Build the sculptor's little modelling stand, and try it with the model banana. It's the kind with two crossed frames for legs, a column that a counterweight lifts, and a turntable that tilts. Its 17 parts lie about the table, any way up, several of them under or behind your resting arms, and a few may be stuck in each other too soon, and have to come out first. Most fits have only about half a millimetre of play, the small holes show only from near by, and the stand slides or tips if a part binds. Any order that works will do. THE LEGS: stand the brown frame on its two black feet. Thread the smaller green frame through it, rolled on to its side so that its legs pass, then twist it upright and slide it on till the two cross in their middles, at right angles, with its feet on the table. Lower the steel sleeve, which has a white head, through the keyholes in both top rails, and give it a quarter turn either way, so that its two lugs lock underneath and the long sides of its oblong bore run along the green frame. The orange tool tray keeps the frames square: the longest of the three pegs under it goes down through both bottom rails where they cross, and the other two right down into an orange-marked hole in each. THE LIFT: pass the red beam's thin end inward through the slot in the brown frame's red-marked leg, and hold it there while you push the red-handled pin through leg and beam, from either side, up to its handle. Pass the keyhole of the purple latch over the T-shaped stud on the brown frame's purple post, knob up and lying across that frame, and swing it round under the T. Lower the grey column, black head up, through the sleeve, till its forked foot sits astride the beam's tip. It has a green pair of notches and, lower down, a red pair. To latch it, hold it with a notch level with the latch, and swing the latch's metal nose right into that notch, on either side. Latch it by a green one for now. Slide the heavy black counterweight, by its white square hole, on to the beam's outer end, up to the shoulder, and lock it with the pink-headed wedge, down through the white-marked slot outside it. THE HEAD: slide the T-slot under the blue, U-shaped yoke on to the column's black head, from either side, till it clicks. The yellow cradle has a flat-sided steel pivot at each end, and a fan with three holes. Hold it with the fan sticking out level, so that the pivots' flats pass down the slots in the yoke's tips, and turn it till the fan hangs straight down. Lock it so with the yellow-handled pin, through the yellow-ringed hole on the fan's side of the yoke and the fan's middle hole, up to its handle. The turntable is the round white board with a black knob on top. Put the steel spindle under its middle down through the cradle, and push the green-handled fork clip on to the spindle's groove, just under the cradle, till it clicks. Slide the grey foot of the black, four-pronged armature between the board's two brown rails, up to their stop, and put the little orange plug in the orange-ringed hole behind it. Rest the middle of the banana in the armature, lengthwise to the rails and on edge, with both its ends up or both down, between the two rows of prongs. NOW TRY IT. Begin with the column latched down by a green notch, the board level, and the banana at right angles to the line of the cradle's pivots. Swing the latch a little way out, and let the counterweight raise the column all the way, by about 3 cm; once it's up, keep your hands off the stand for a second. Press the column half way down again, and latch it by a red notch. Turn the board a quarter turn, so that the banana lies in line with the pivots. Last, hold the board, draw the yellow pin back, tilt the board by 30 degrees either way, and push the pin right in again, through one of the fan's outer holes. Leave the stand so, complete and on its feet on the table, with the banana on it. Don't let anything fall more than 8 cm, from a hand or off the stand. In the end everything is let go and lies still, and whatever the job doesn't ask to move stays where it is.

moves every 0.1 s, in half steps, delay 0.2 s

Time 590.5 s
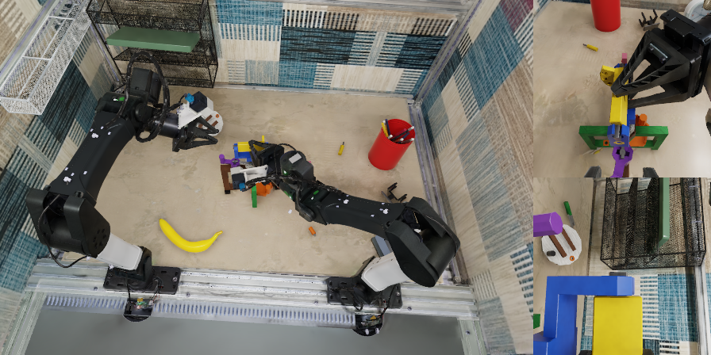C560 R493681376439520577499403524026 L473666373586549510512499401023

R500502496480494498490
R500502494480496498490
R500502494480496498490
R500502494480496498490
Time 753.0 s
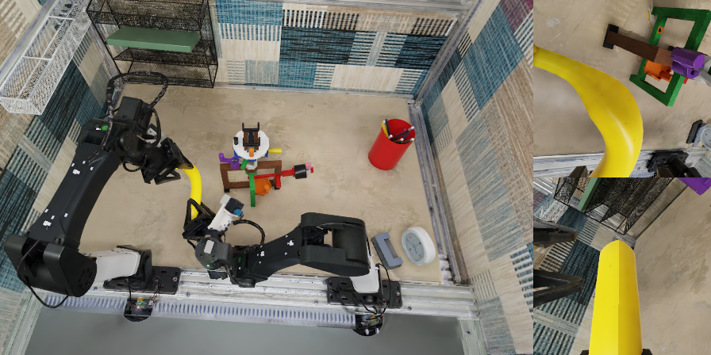C560 R458690341458506591550585517024 L453682355549585519576448538039

hold
hold
hold
hold
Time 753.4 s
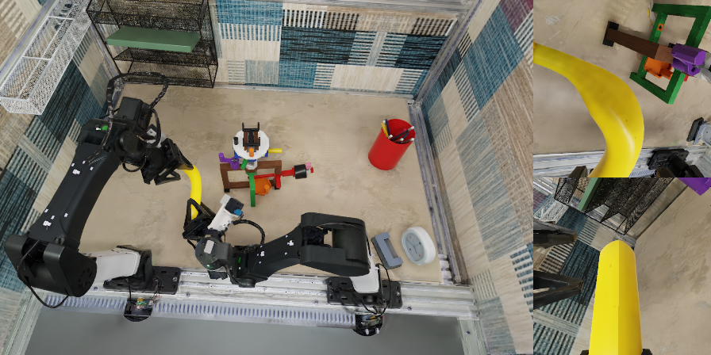C560 R458690341458505591549585517024 L453681355549585519576447537039

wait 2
R514494503501504488490
R529490508502508476490
R539480511505510465490
R545476516507514461490
R544476521506514455490
R542480523506514451490
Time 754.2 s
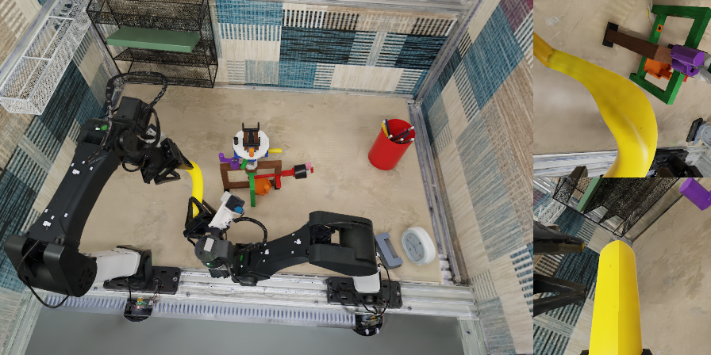C560 R460687341460507591555581518024 L453681355549585519576447537039

R534470523508514449490
R530458526508514451490
R528446528508514449490
R530440530508514449490
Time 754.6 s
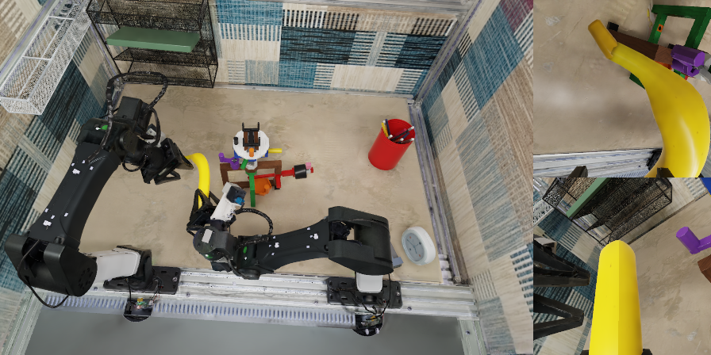C560 R464682344465511593568571517024 L453681355549585519576447537039

R533430533506514447490
R537428535506514445490
R541420539506512443490
R549418538505512441490
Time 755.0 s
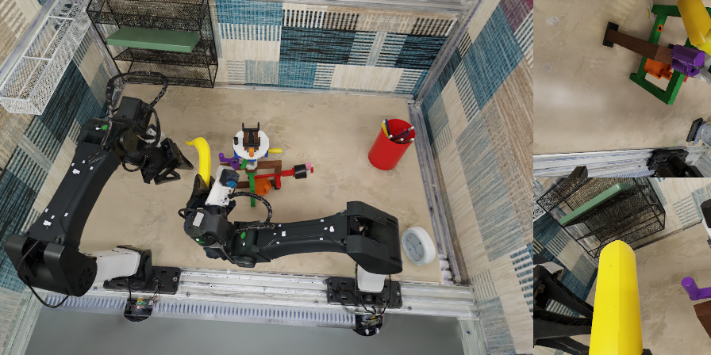C560 R466670349473513595582554516024 L453681355549585519576447537039

R559412541503512438490
R570410545501512436490
R582430544499510438490
R589454539495510440490
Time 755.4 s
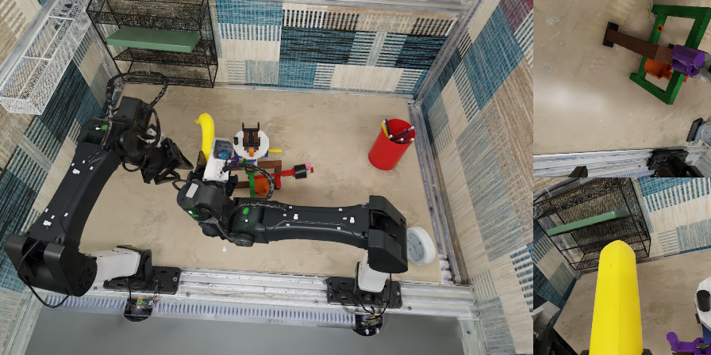C560 R470654356481516597593535513024 L453681355549585519576447537039

R581478530494508444490
R570512522492504452490
R561536515491502463490
R555550510490502471490
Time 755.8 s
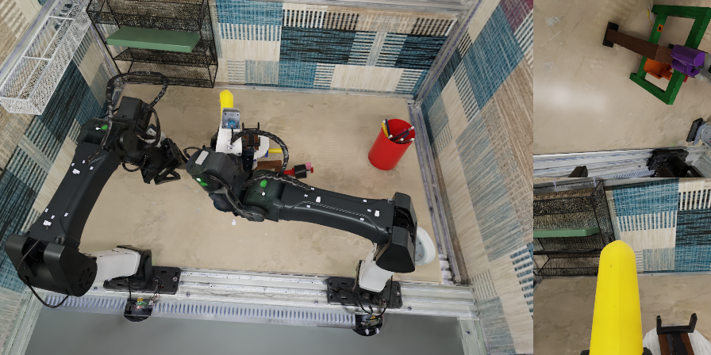C560 R482644363491520598599513507024 L453681355549585519576447537039

R541544507492502477490
R530542502493502485490
R524538500495502488490
R524534498495502492490
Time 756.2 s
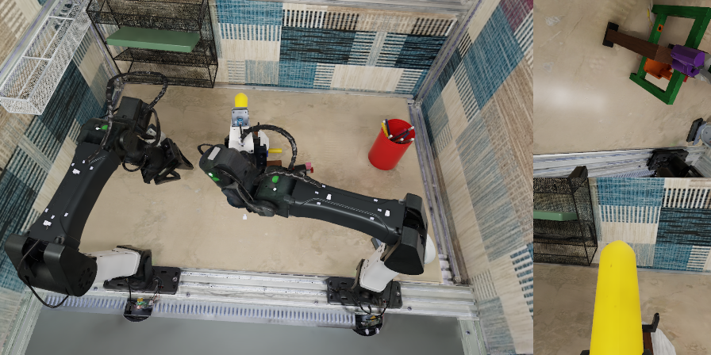C560 R489649366495524597600501505024 L453681355549585519576447537039

R522528498498502494490
R520522498
R518520501
R516518501500504500490
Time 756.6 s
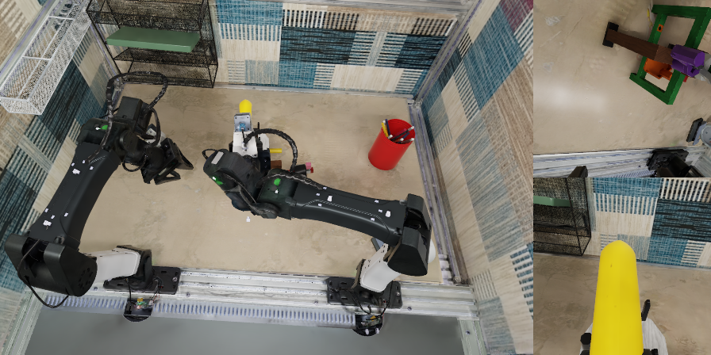C560 R492654366496527596600496505024 L453681355549585519576447537039

R516518501
R512512501
R512508501
R510502501
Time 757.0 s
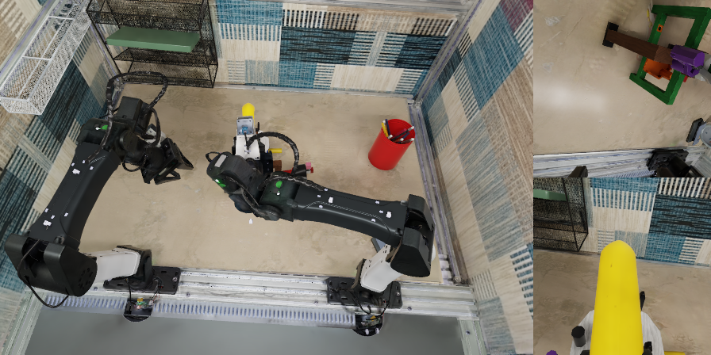C560 R493657366496527596600495505024 L453681355549585519576447537039

R510502499
R510504499
R510504499
R508502499
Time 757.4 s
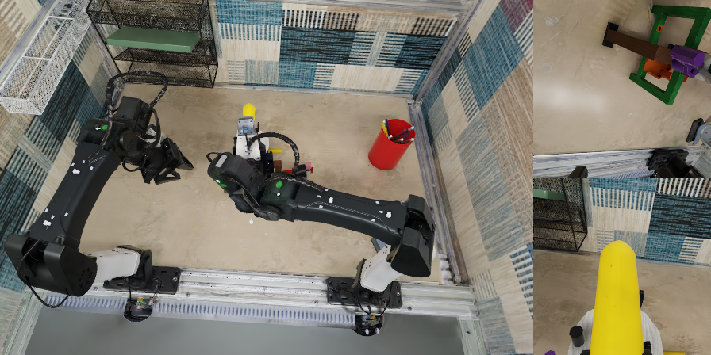C560 R493657366497527596600495505024 L453681355549585519576447537039

R506500500
hold
L510490505512510495500
L523482510521522492500
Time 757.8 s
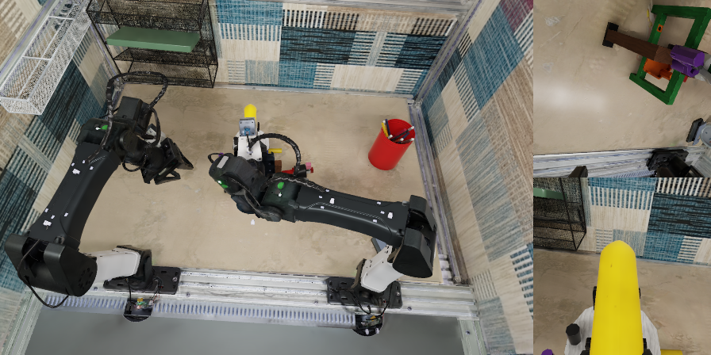C560 R494657366497527596600496505024 L453681355549585519576447537039

L533474515531532487500
L539470517537538485500
L541466517541540485500
L543466517543542485500
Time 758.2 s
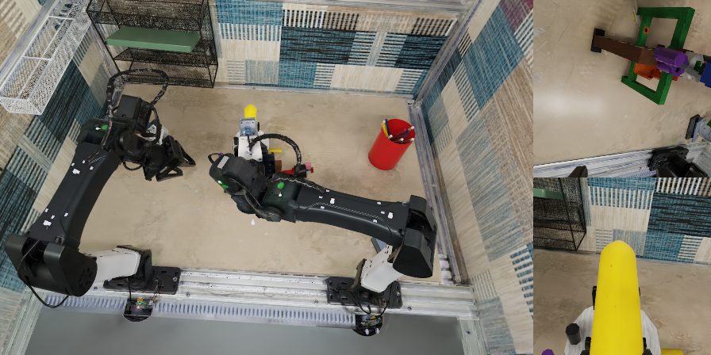C560 R494657366497527596600496504024 L455680357553582522577442528039

L545466514543544485500
L545466512543544483500
L545468512543544483491
L545468512543544483491
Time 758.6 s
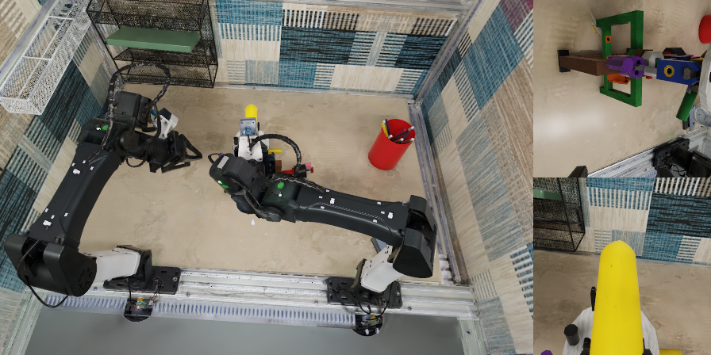C560 R495657366497527596600496504024 L460675361563573527575434503039

L545472514543544485495
L545474514541544485500
L545474514541544485500
L545470512543544483500
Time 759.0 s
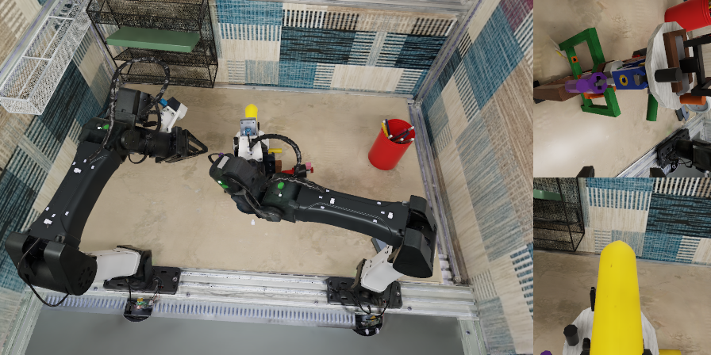C560 R495657366498527596600496504024 L465670364573563528568431477031

L547464512545546482500
L547460512547546480500
L547458512547546480500
L545456512549544480500
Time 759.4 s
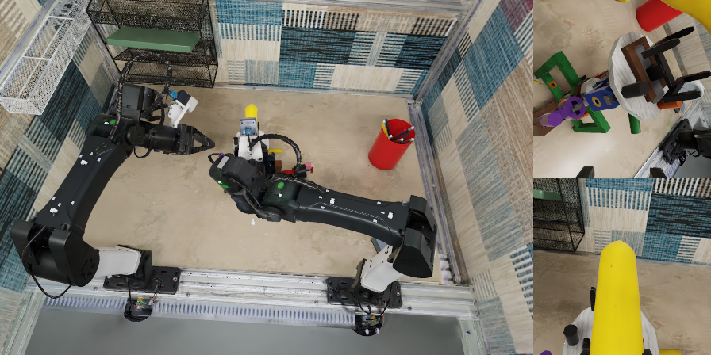C560 R495657366498527596600496504024 L470668368581554523558432455031

L547454510549544480500
L545454508549544480500
L534464503537534485500
L524474496525524488500
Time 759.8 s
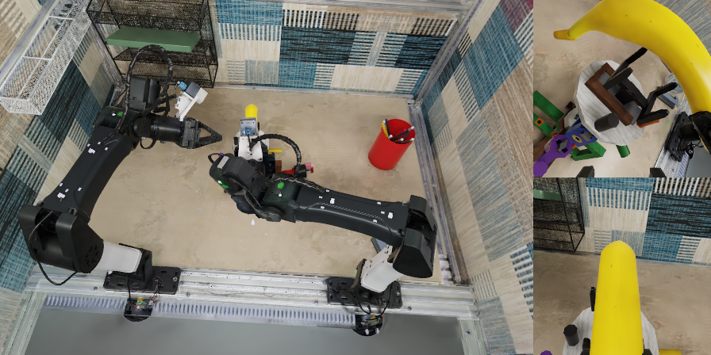C560 R495657366498527596600496504024 L475664371589543517543439433031

L515484491517516493500
L513486489511512493500
L511488491510510495500
L511490491508510495500
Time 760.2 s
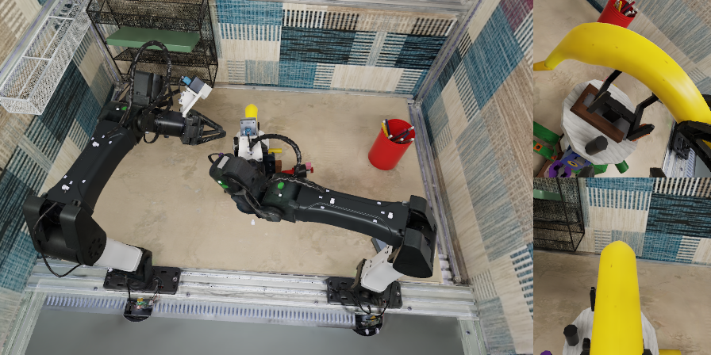C560 R495657366498527596600496504024 L478661373591538513534445424031

L507492493506508496500
L506494496504504498500
hold
hold
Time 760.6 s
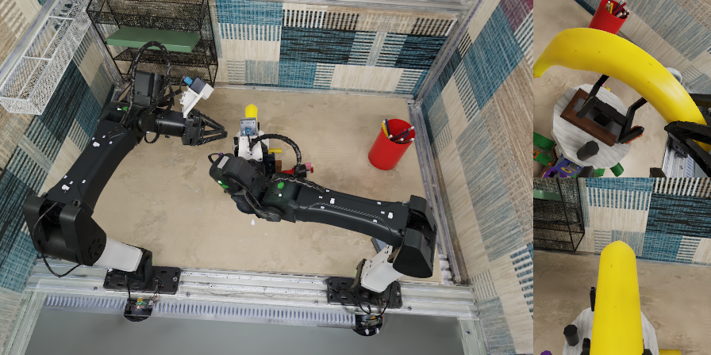C560 R495657366498527596600496504024 L479660372593536511530446421031

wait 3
R498502498
R498504494502500500490
R496508494504498500490
R496512494
R494504494
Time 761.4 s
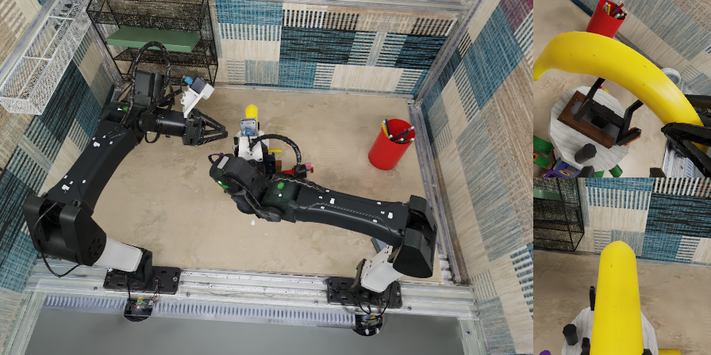C560 R495658366498527596600495503024 L479660371593536510529447420031

R492496497
R492492497
R492492495
R494494494
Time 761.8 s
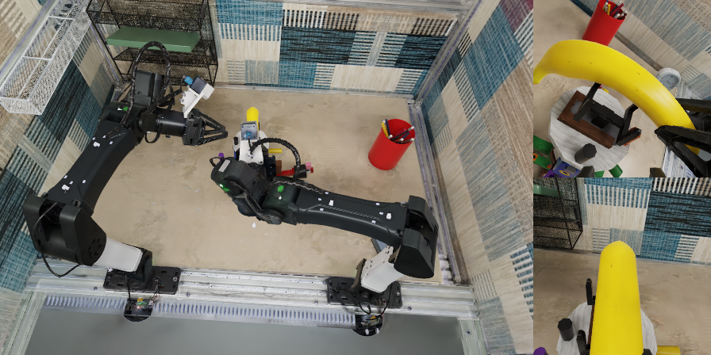C560 R495660365498526596600495503024 L479660371593536510529447420031

R494494494
R494496496
R496498498
hold
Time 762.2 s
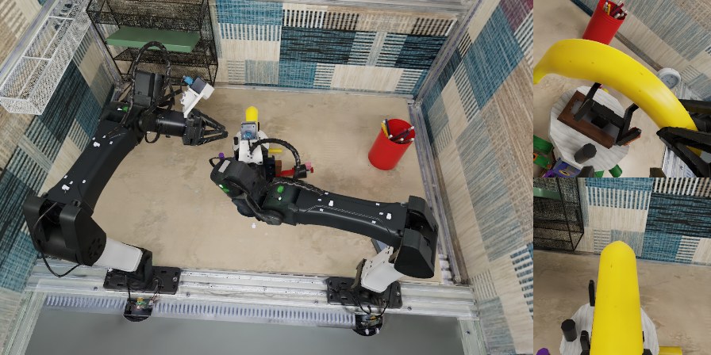C560 R495659365498525597600496504024 L479660371593536510529447421031

hold
hold
hold
hold
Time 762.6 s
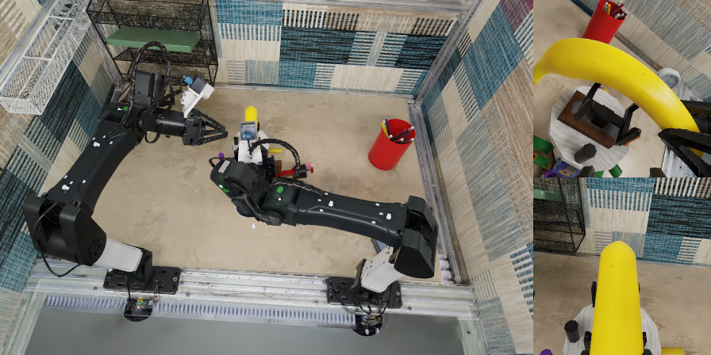C560 R494659365497525597600496504024 L479660371593536510529447421031

R500502500502500498490
R500502500
R498504500
R498510500
R498518500
R498526500
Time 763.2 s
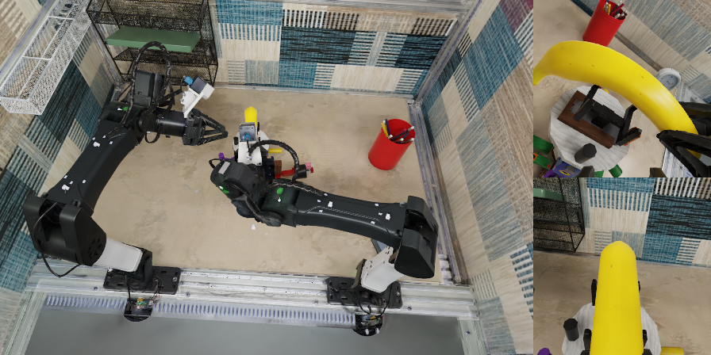C560 R494660365497524597600495504024 L479660372593536510530447421031

R498522502
R498518502
R498516502
R498518504
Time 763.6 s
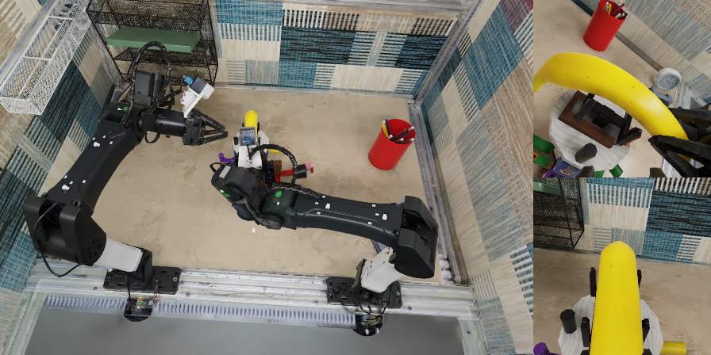C560 R494663365498524597600494504024 L479660372593536510530447421031

R496520504
R496514504
R496510504
R496506504
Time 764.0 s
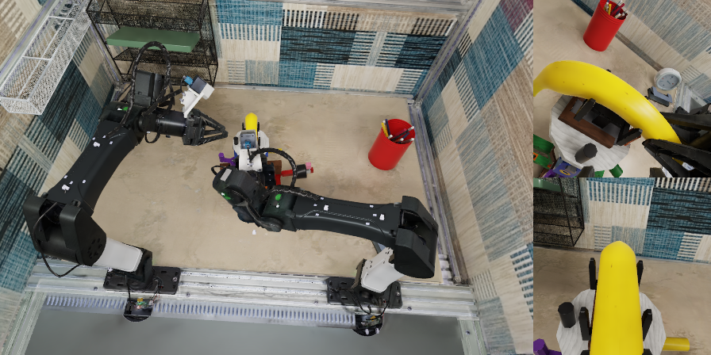C560 R494666365497524597600495504024 L479660372593536510530447421031

R498508504
R498508504
R498508504
R498508502
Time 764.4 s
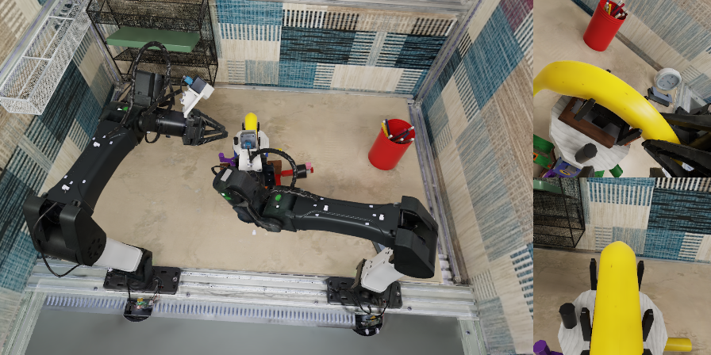C560 R494665365497524597600496504024 L479660372593536510530447421031

R498508502
R498508502
R498508502
R498508502
R498508502
R498506502
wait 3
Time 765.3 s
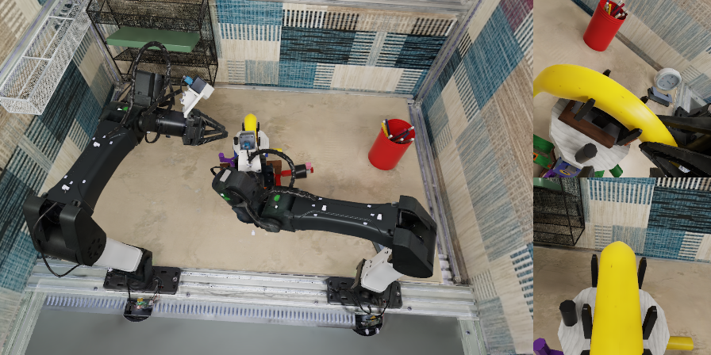C560 R494666365497524597600495504024 L479660372593536510530447421031

hold
R500500500500500500526
R500500500500500500526
R500500500500500500522
R500500498
hold
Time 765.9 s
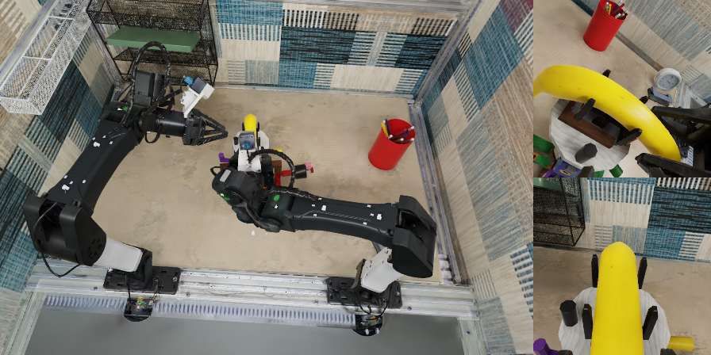C560 R494666365497524597600495504049 L479660372593536510530447421031

hold
R503494482
R501490464
R504484448
R505478441
R512468449
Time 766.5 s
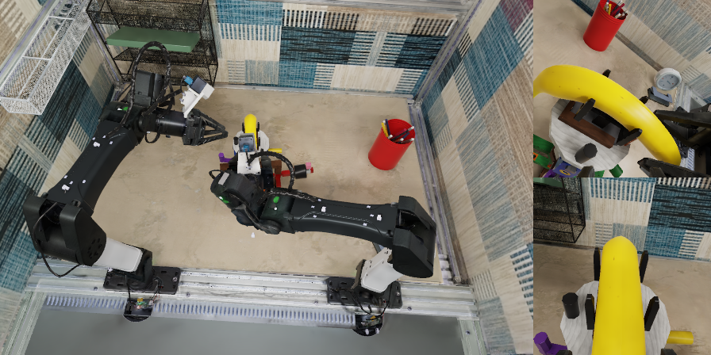C560 R493668362497525597600494505049 L479660372593536510530447421031

R516466469502506506500
R518466474504506506500
R518468476504506504500
R514466473504504504500
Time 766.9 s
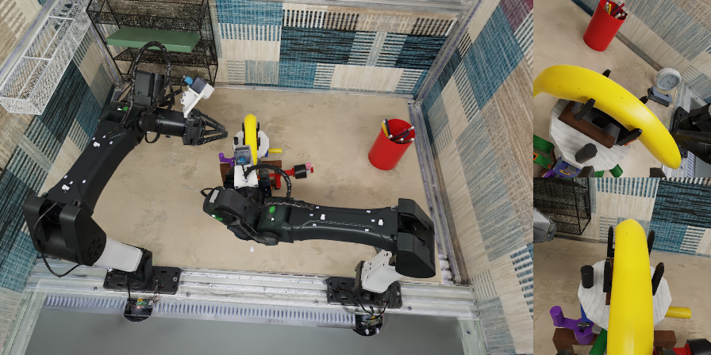C560 R492667356496526597600493506049 L479660372593536510530447421031

R512464475504504506500
R512466477504504506500
R514468477504504504500
R512470477504504504500
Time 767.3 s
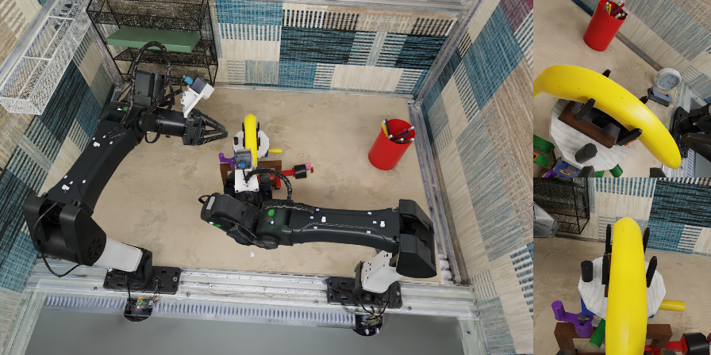C560 R493666352497526597600493505049 L479660372593536510530447421031

R511472483504504504500
R511476489
R509480493
R507480493
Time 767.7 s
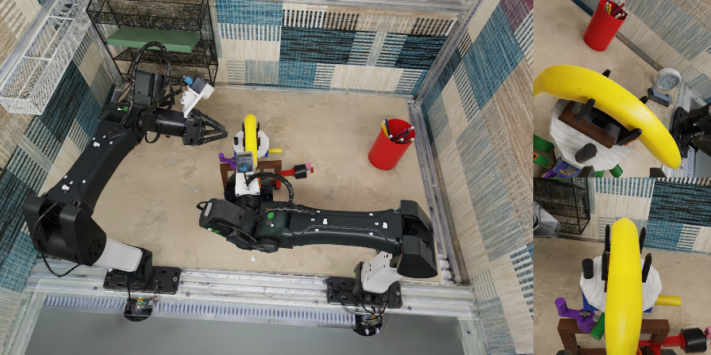C560 R493665350497526597600494505049 L479660372593536510530447421031

R506478496
R506478496
R504480496
R504486498
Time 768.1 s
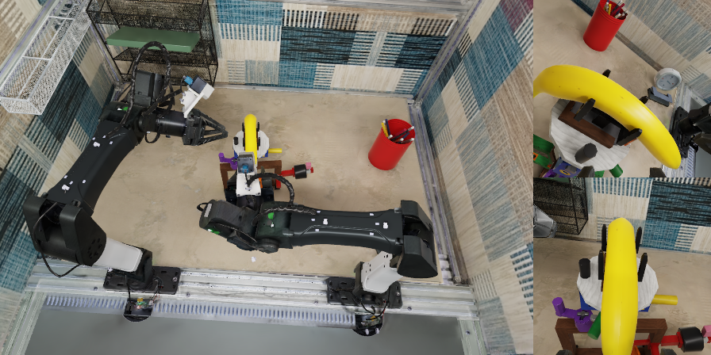C560 R494664349497525597600494504049 L479660372593536510530447421031

R504492498
R502496500
hold
hold
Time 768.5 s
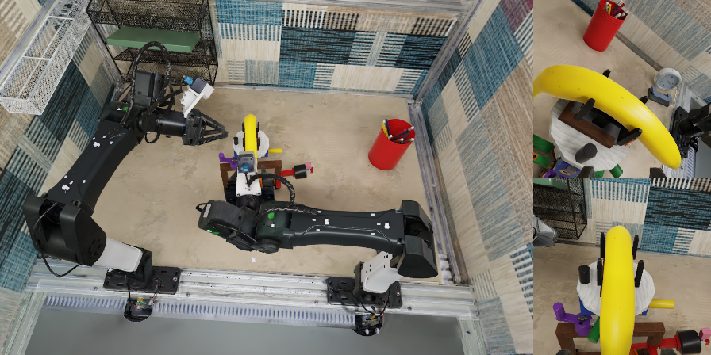C560 R494663349498524597600494503049 L479660372593536510530447421031

hold
R482488477503498514500 L490524501511494507505
R464480455508496525500 L482548501521486514505
R465482459508496523500 L482546503523488514500
R460510471508502527500 L481548514531484516500
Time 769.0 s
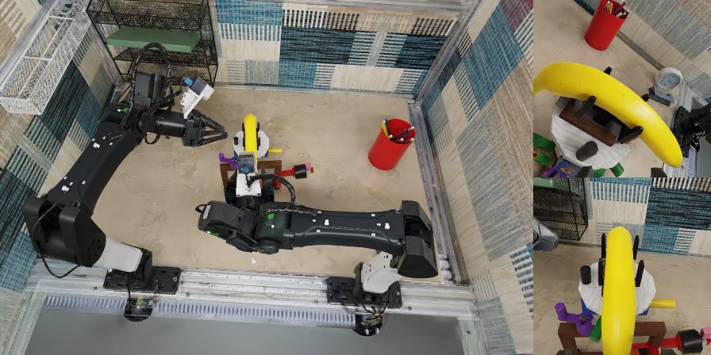C560 R493661347496523597600498504049 L478662371592537512531448421034

R457536483507506532500 L480552524540482519500
R447558486507508540500 L476570520542480523500
R445572490506510546500 L472568524546478524500
R456588504504512548481 L474558530548478522500
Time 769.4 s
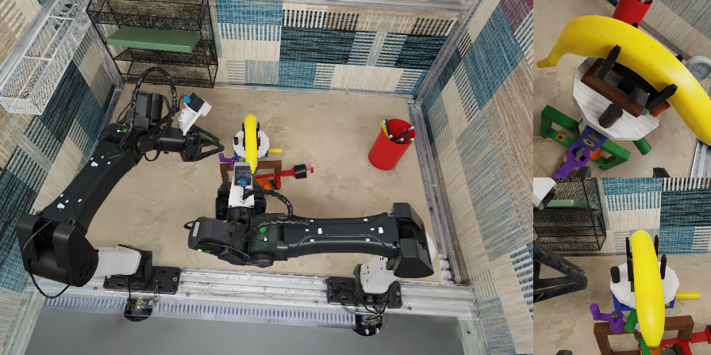C560 R487660342492518598599513505049 L475672369587544523542460419035

R463596515502514548481 L474554532546478522500
R475576516501512538490 L482530531537484515500
R482574524501512538500 L482526531535484515500
R488580531501514538500 L480526530537484515500
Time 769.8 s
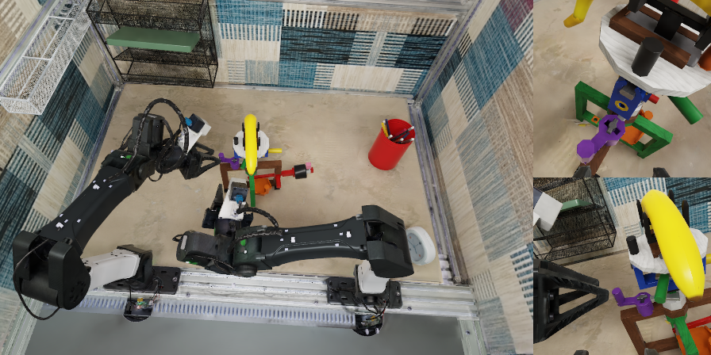C560 R480671341493515599594533502031 L471684369579549538553479418035

R494578531500514530500 L484526523531486514500
R497580532500512526500 L490512521525490508500
R501572532500510524500 L496494524518492505500
R507568534500510522500 L498490520514496501500
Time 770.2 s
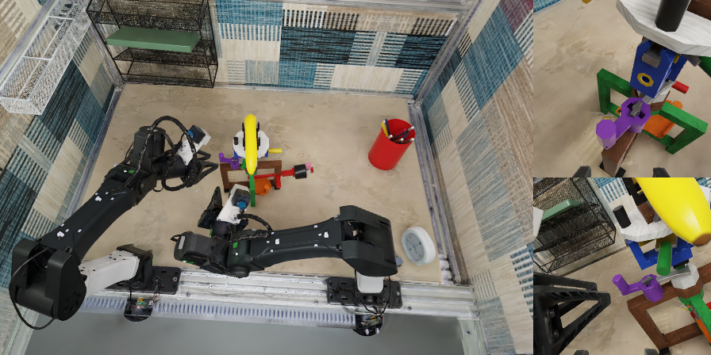C560 R478680344496513599587549497031 L468690370573549548558492419035

R502552526499508514500 L499492516510498501500
R504546524499506510500 L499494512508498499500
R506544522499504508500 L501496510508498499500
R508546525496506504500 L501498508
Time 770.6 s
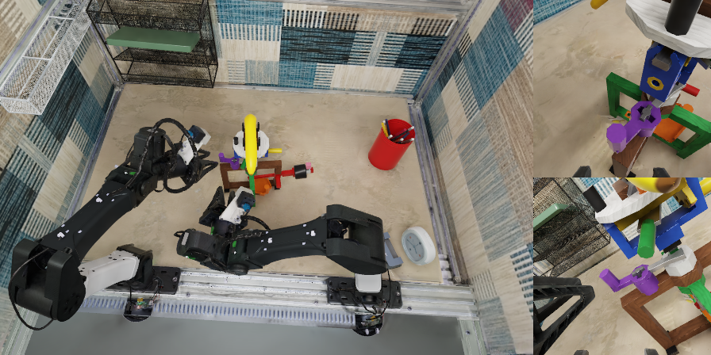C560 R478687347499513599581558493031 L468689371571548551560496420035

R508550523496504500500 L500500506
R506548522496504500500
R504544520
R506546520496502500500
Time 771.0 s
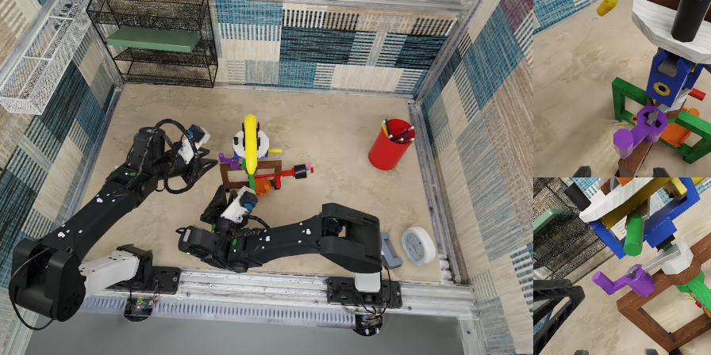C560 R479689350501512599577563491031 L468689373571546553561499421035

R506548520
R505544516494500496500 L500504498
R503540512494498494500 L500504498
R503538508494498494500
